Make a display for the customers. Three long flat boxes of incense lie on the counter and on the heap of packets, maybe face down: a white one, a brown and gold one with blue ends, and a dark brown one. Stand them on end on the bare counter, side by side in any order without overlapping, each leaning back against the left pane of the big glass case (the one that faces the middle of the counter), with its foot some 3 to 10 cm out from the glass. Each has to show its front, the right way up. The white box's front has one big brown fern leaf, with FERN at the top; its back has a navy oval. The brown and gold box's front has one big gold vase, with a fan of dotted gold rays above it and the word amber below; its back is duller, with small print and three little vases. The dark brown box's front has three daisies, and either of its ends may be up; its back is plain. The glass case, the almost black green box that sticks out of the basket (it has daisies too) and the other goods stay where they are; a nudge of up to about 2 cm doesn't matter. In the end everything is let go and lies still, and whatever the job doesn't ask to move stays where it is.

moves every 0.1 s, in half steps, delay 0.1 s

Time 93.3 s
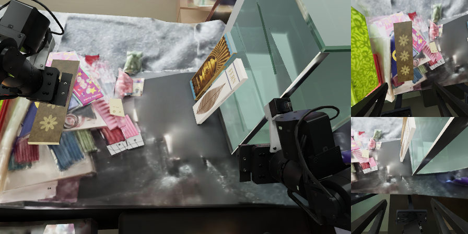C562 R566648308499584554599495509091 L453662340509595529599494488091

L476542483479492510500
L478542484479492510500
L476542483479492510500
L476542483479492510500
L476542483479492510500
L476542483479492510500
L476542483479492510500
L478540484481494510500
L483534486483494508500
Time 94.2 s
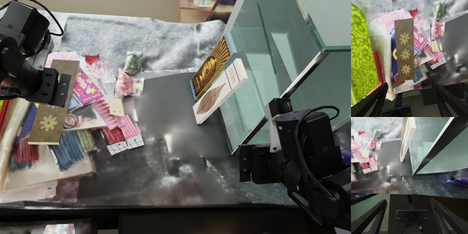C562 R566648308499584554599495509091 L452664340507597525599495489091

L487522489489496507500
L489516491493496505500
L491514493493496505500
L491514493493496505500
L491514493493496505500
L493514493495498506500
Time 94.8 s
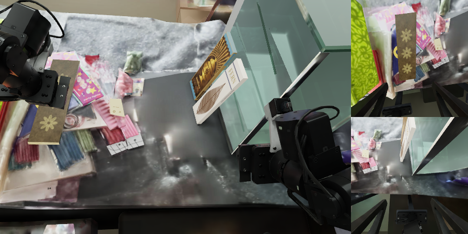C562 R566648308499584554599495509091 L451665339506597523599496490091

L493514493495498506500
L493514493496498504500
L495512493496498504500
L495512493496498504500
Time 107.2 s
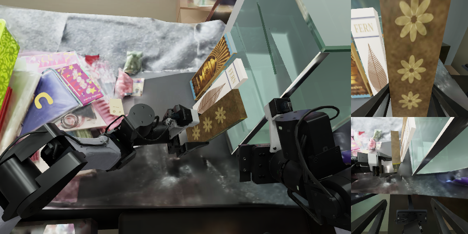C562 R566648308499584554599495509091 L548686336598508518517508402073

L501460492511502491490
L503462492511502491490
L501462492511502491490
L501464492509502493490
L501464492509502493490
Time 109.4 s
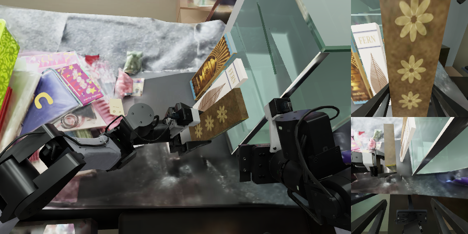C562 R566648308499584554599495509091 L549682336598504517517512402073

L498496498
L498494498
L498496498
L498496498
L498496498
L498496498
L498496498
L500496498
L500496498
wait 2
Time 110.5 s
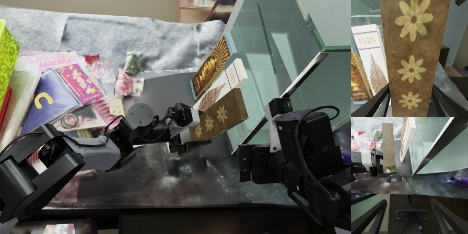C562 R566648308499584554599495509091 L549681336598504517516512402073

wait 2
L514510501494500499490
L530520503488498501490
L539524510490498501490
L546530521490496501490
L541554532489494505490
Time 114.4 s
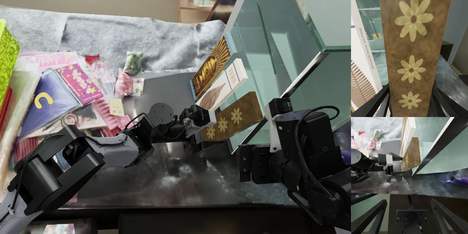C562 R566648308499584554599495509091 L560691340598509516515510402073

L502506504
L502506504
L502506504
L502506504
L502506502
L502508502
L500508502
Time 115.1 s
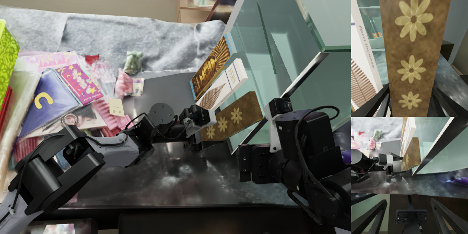C562 R566648308499584554599495509091 L560691340598509517516510402073

L500508502
L500508500
L500508500
L500506500498500500518
L500508500498500500518
L500508502498500500514
L500508500
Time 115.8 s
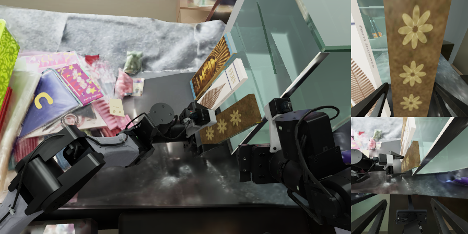C562 R566648308499584554599495509091 L560691340598509517516510402089

L500508500
L500510500
L500510500
L500510500
L494498499498498502500
L488484501502498502500
L484476498500498502500
L478468496
L470458495500498500500
L466444497502496498500
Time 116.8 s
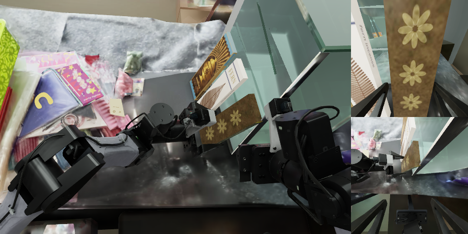C562 R566648308499584554599495509091 L559691340598510517516510402089

L460430498505496494500
L456428500505494494500
L443430502505492494500
L433430507505490494500
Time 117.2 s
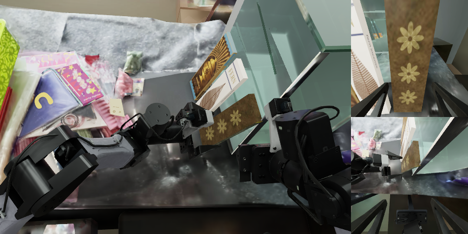C562 R566648308499584554599495509091 L556687337598510517516510402089

L425428506505490494500
L425422502507490493500
L433424491507492493500
L439430484507494493500
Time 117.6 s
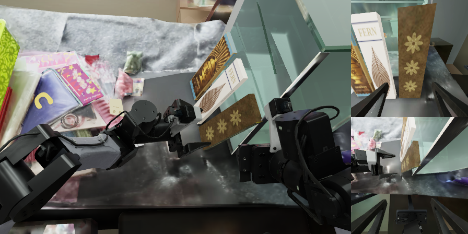C562 R566648308499584554599495509091 L547683337597512521520509402089

L453440485507496493500
L461450490507496493500
L470458497507496493500
L474464501505496494500
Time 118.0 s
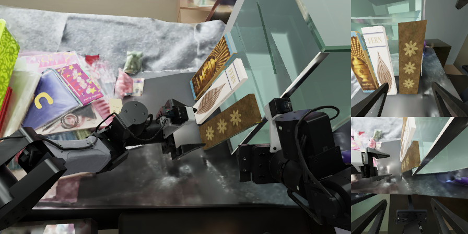C562 R566648308499584554599495509091 L543679334597511521520509403089

L476462504505496494500
L476460504505496494500
L479468506505496494500
L479476506502496496500
L479476506
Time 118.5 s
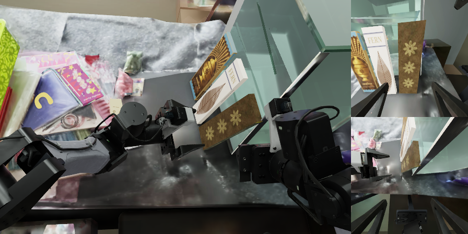C562 R566648308499584554599495509091 L543679334597511521520510403089

L479476506
L479476506
L479476506
L479476506
L483476506
L489474505
L496480502
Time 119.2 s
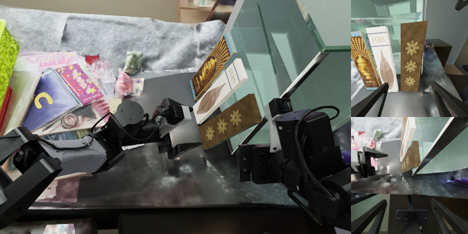C562 R566648308499584554599495509091 L541678335597511523522510403090

L498490498
L498492498
L498492498
L498492498
L498492498
L498492498
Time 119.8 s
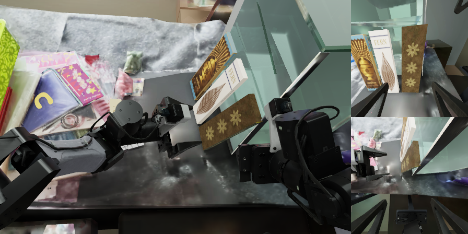C562 R566648308499584554599495509091 L541677335597510523522510403090

L498494500
hold
hold
hold
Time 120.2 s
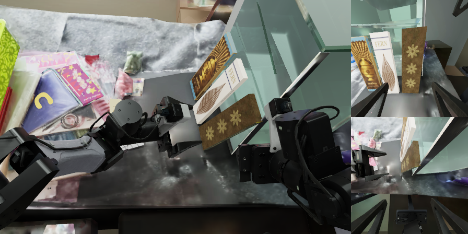C562 R566648308499584554599495509091 L541676335597509523522510403090

hold
hold
hold
hold
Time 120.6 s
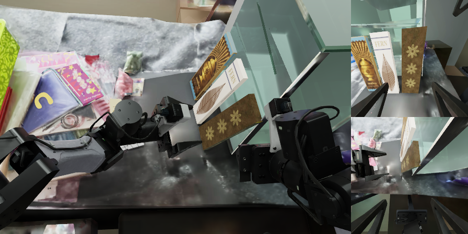C562 R566648308499584554599495509091 L540676335597509523522510403090

hold
hold
hold
hold
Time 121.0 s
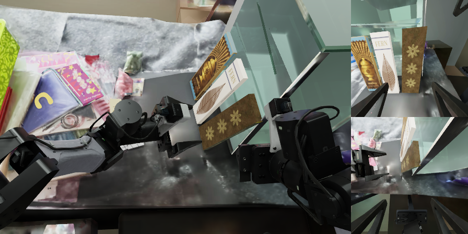C562 R566648308499584554599495509091 L540676335597509523522510403090

hold
hold
hold
hold
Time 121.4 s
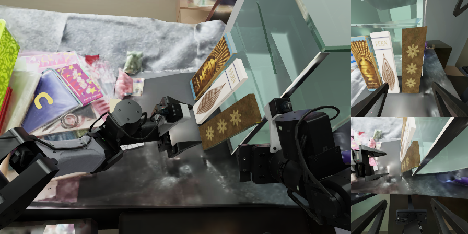C562 R566648308499584554599495509091 L540676335597509523522510403090

done
